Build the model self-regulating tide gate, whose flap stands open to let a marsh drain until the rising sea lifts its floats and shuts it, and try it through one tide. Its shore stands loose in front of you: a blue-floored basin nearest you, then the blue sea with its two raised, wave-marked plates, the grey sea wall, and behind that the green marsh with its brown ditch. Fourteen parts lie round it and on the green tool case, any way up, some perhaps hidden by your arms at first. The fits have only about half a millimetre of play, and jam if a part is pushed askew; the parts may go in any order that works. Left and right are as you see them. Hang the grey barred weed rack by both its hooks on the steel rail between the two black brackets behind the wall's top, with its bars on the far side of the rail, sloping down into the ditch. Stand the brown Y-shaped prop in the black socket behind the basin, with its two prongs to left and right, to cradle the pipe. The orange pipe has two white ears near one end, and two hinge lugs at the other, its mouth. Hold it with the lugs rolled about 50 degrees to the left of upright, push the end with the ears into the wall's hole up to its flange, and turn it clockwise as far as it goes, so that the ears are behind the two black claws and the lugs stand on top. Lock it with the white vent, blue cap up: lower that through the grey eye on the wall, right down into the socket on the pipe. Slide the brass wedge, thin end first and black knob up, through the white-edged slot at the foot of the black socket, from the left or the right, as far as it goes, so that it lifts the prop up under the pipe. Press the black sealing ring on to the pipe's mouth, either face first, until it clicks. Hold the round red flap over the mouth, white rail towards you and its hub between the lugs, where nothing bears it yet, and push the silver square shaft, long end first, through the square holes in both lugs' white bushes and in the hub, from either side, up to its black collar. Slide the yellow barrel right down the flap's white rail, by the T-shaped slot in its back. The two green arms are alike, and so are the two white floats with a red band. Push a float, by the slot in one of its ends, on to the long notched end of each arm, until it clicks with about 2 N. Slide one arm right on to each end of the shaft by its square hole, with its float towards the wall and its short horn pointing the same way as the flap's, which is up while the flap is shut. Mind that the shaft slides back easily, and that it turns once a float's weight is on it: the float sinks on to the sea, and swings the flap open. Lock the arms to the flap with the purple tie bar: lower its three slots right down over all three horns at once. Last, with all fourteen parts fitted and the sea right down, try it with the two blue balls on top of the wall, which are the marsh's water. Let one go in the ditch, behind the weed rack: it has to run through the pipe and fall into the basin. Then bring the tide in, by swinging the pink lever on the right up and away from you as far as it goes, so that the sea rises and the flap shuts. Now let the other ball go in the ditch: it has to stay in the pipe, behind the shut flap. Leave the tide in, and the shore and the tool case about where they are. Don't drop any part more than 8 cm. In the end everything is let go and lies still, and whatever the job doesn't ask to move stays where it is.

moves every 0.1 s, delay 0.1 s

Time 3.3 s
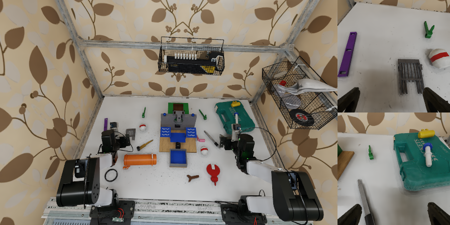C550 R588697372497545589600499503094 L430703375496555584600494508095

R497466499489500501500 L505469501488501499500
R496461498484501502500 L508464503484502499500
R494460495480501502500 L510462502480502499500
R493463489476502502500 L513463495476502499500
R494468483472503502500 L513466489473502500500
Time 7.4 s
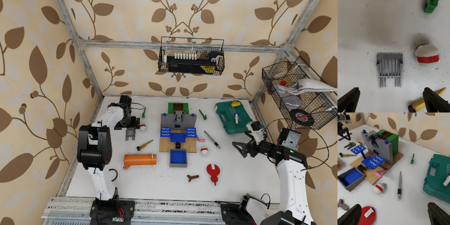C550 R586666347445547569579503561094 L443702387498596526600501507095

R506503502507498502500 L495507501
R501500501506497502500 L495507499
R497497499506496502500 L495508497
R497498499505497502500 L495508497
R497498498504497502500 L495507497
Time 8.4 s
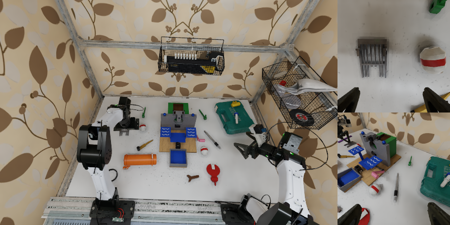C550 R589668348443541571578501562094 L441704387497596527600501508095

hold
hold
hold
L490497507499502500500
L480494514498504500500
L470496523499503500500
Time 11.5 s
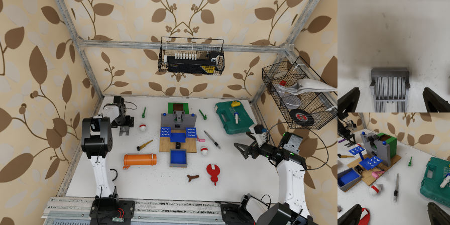C550 R589667348443541571578501562094 L431715399497596527600501507095

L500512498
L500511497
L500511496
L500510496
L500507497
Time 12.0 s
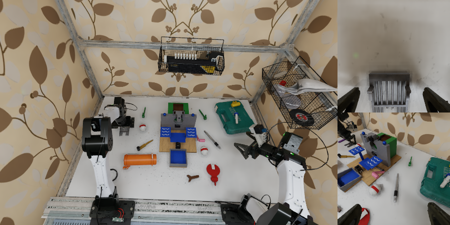C550 R589667348443541571578501562094 L431717399497596527600501507095

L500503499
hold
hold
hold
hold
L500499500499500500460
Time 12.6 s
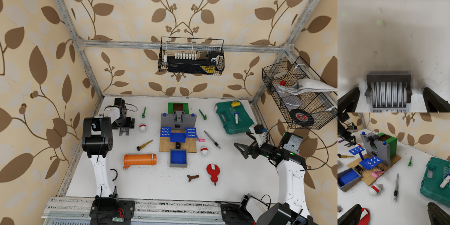C550 R589667348443541571578501562094 L431718399497596527600501507095

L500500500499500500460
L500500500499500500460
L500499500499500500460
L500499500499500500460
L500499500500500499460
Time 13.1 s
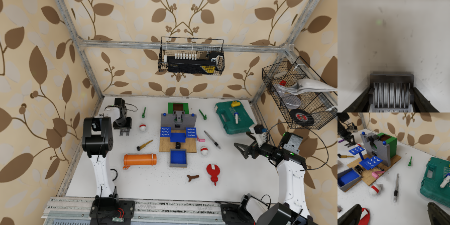C550 R589667348443541571578501562094 L431718399497596526600501507059

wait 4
R502495498498503503500 L499496498499500500490
R504489495495505505500 L498493496
R505476491491509509500 L506480496500505501490
R506467489488512512500 L514467497502510502490
R498466486483513517500 L529450497507519504490
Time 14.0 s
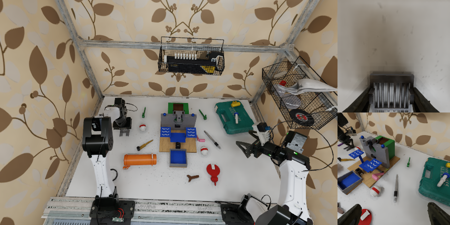C550 R590661347445541573581504558094 L431718397498597523600501506059

R491470484479513521500 L543433499512527506490
R483474483472513527491 L556426498518534507490
R479476484468514531491 L561431494519537508490
R474477487462514535495 L562443489519537509490
R473480491458515538500 L562451490519537509490
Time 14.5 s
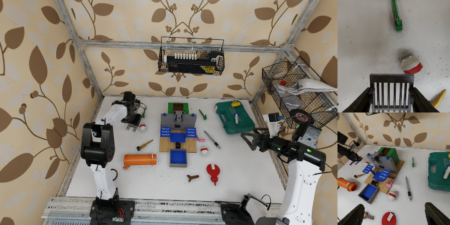C550 R586644343446543572584534543086 L452698395504593536595508470059

R473485498454516539500 L558456491520533508490
R474489503452517538500 L553456494521530506490
R474496513450517536500 L546458495521526505490
R474498520450518533500 L542458497521523504490
R471503531450518530500 L541459497521521503490
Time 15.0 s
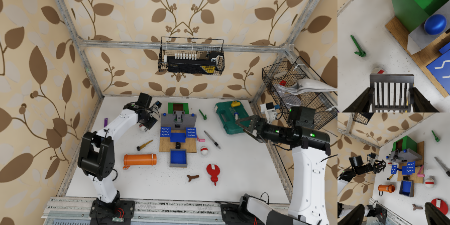C550 R574635344434549557561579503086 L476686388517586548574521436059

R468508540450518527500 L541459497521520502490
R462516548451518523500 L545456495522521501490
R457521555454517519500 L549452494524522500490
R454527553461514514500 L555448490526523499490
R452531549467510510500 L559444488527523498490
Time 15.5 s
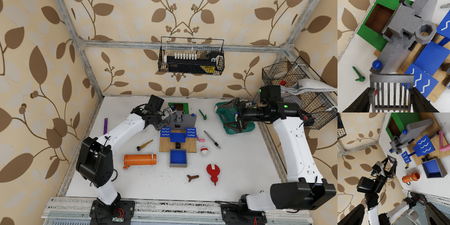C550 R557638360425556535533578447086 L496676383531577555552535422059

R461528535477507506500 L563441486528523496490
R470522524486504503500 L565439486528522494490
R485512514493503501500 L563440490527519492490
R493505510498502500500 L561440494526516490490
R497503509 L547451502521511490490
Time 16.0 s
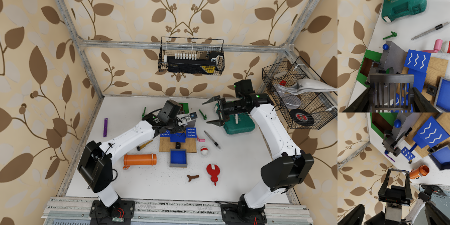C550 R544646370422558524525563427086 L521664374551563558527552419059

R498505507 L535467507516506492490
R498506507 L519478509511502495490
R498507506 L510480509509500495490
R498506506 L505476509508500495490
R498504503 L504474508508499494490
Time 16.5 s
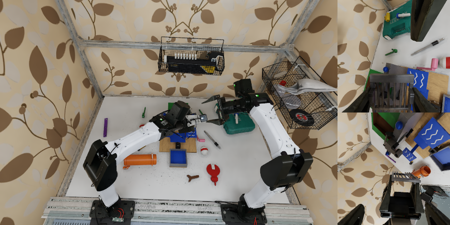C550 R544647371422558525524563426086 L531661372558556559522558422059

R499502501 L504475508508499494490
L504478507507499495490
L503480506506500495490
L502484504505500496490
L501490502503500498490
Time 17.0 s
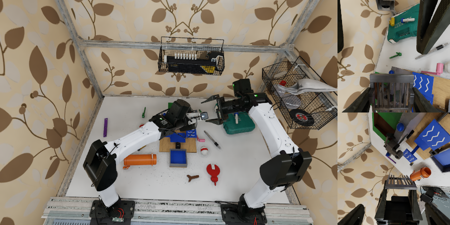C550 R543647372423558525524564427086 L532656374560551561524561425059

L500494500
L499497499
L498498499
L498498499
L499498499
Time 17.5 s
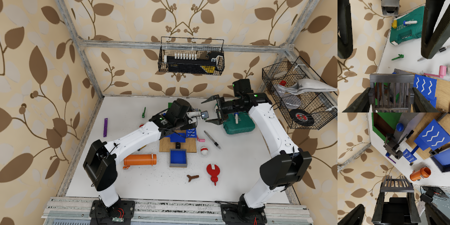C550 R543647372423558525524563426086 L533655374561550562525562426059

L499498499
L499498499
L499499499
L499498499
L499498499
L499499499
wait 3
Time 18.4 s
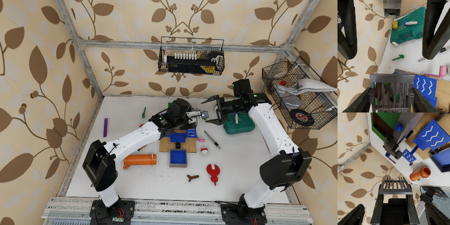C550 R544648372423559525524563426086 L533654374561549562525563426059

hold
R498501502500502500500
R496502505501503499500
R491506506501503499500
R487506506503502499500
R486507506502502500500
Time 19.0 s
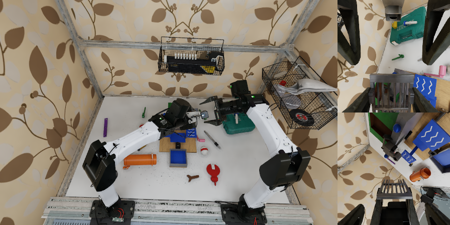C550 R541650372423560524524562425086 L533654374561549562525562426059

R486506507503502500500
R490502507503502500500
R492501506503501500500
R496498505
R499499504
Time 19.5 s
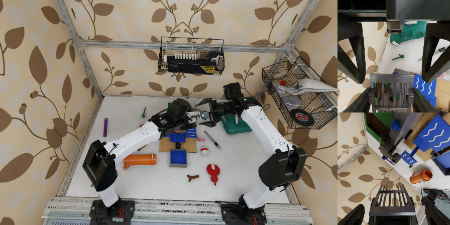C550 R537654373424560524524561425086 L533654374561549562525562426059

R500499504
R500499503
R500498503
R500498503
R500499502
R500499502
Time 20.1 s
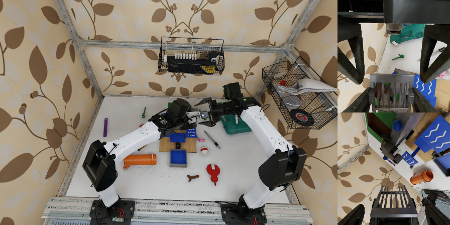C550 R536654374424560525524562425086 L533654374561549562525562426059

hold
hold
hold
hold
R500499500500500500460
R500499500500500500460
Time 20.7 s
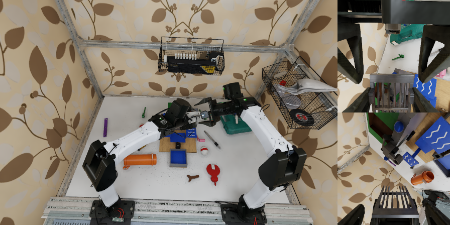C550 R536654374424560526524563426076 L533654374561549562525562426059

R500499500500500500460
R500499500500500500460
R500499500500500500460
R500499500500500500460
hold
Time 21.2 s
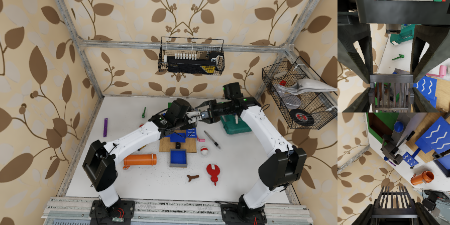C550 R536654374424560526524563426059 L533654374561549562525563426059

hold
hold
hold
L500500500500500500514
L500500500500500500505
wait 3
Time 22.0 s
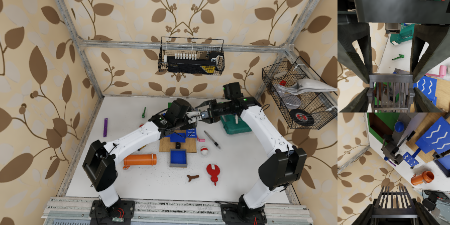C550 R536653374424560526524563426059 L533654374561549562525563426064

hold
hold
L500501500500500500513
L500500500500500500513
L500500500500500500507
hold
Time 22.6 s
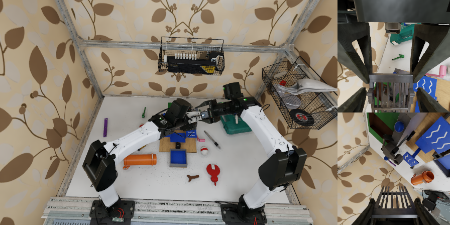C550 R536653374424560526524563426059 L533654374561549562525563426076

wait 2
L499501499
L499500498
L495498494
L490496490499500501500
L480492484497501501500
L473490481495501501500
R502501503503501495490 L460493481492502501500
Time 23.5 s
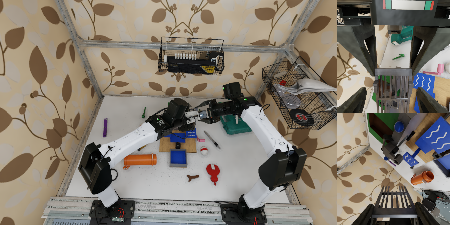C550 R536653374424560526524563426059 L529651371561549563526563426076

R505501506506501489490 L450498484488503500500
R504499510512500482490 L438511488484502499500
R504500513517498477490 L435521487481502497500
R502505513518496474490 L435531482479503494500
R503510513517496472490 L438533477479503492500
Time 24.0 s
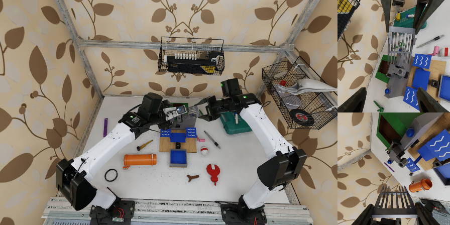C550 R535650376433566534534568434059 L505647370561553559531553421076

R503511514516495472490 L441533471479503488500
R504511514515495473490 L445530466480502484500
R505511514515495473490 L447528463481500480500
R505510514515495473490 L449526461483499477500
R504509514515494473490 L449524463486495474500
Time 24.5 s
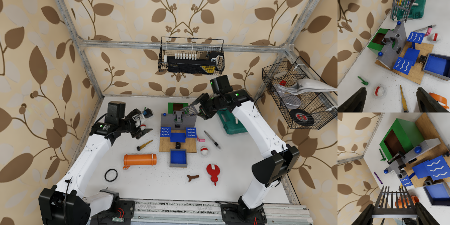C550 R533650379451576543558565451059 L474657363564555554546529416076

R504507515515494474490 L449522465489491473500
R504506516515494473490 L451519473493488475500
R503505517515495473490 L452515481496485479500
R502504517515495473490 L465511488498489484500
R502504517514495473490 L476509493498492488500
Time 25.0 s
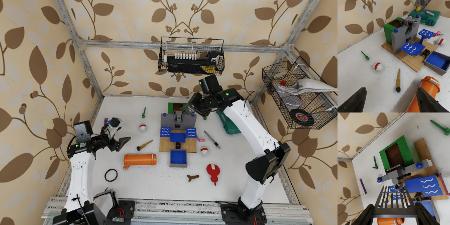C550 R530651382468579553579553469059 L447665354560544567572506431076

R501504517514495473490 L492505495499498492500
R500503518515495473490 L501503496499501494500
R498503517515495473490 L504503497499502495500
R496501519515496473490 L504503497499502495500
R493500520516497475490 L504504497499502496500
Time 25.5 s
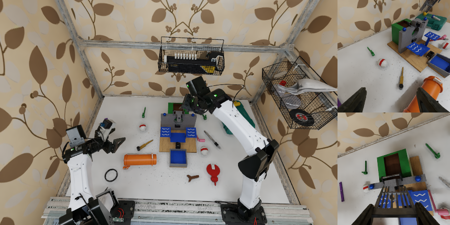C550 R526651386485577562593532484059 L442666354558541570576503435076

R491500520515497476490 L504504497499502496500
R490503517513497479490 L503503498499502496500
R489504517512498482490 L502501499
R491507514510499486490
R492508512508499489490 L500502500
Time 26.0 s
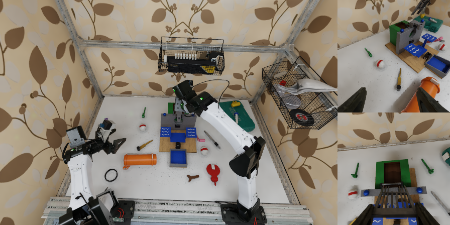C550 R520653389497571571599510494059 L443666353561539569575500434076

R493509511506499492490 L500503500
R494514509504499493490 L500502500
R495519507502500494490
R496522505501500494490
R497519505501500495490
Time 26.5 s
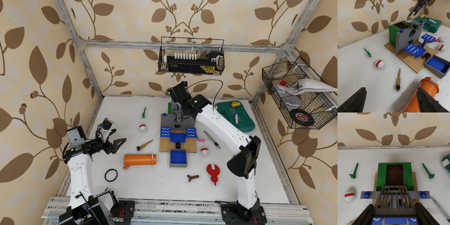C550 R517655390498568573600504498059 L443667353561539569575499434076

R499516506501501496490
R500511506501501496490
R501509506502501497490
R501509506501501497490
R501509506502502497490
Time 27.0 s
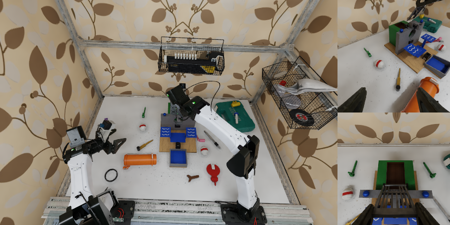C550 R516658390499569573600503499059 L443667353561539569575499434076

R502507506502502497490
R502507505501501497490
R501506504
R501504502
R501501501
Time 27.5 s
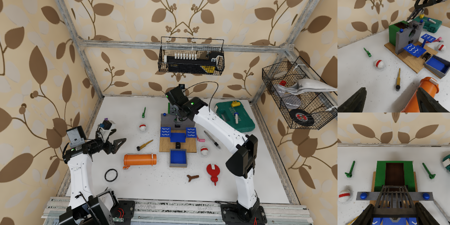C550 R516660391501568573600500499059 L443667353561539569575499434076

hold
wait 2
R502501502
R504504504
R504504504
R503502503
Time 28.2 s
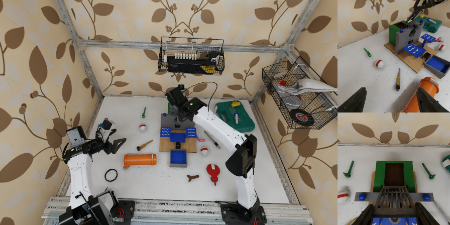C550 R516661391501568573600499499059 L443667353561539569575499434076

R502497502
R502496502
R502497502
R503497501
R502497501
R502497501
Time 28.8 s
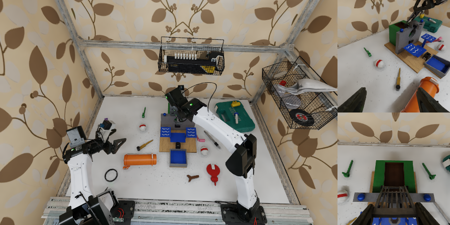C550 R516662392502568573600499499059 L443667353561539569575499434076

R500497500
R499497499
R499497499
R499497499
R500497499
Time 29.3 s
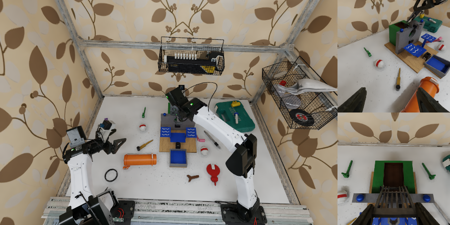C550 R516662392501568573600499499059 L443667353561539569575499434076

R500497499
R500497499
R500497499
R500497500
R500498501
R500499502
R500501503
R500502503
R500504504
R500505503
R501507503
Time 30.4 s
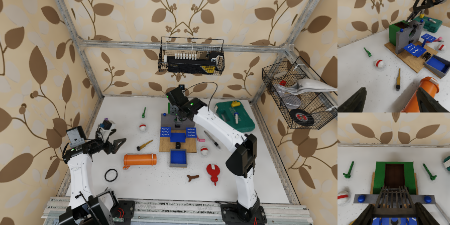C550 R516662392500568574600500499059 L443667353561539569575499434076

R501507502
R501506502
R501505501
R501504501
R501505501
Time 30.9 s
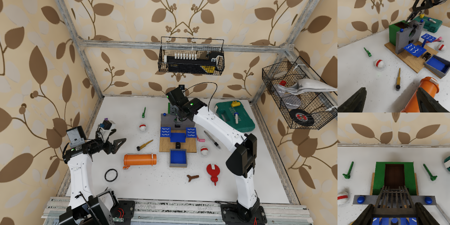C550 R516662393500568574600500499059 L443667353561539569575499434076

R501504501
R500503500
R500502500
R500502500
R500502500
hold
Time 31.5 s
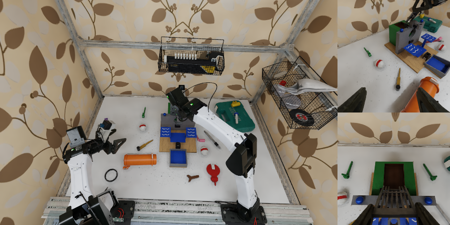C550 R516663393501568573600500499059 L443667353561539569575499434076

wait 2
R499502501
R499502502
R498505504
R498508506
R498512508
R498516509
R498520509
R498522509
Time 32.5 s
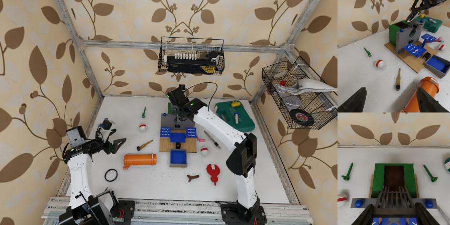C550 R517664395500567574600501499059 L443667353561539569575499434076

R497523509
R497523509
R496522510
R496522509
R497521509
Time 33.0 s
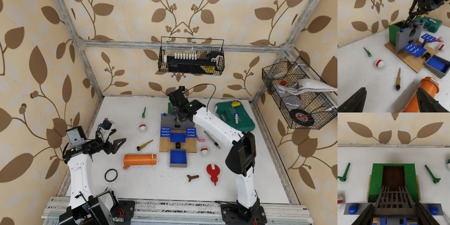C550 R517668397500567574600501499059 L443667353561539569575499434076

R497521508
R497520507
R498519506
R498517505
R498516504
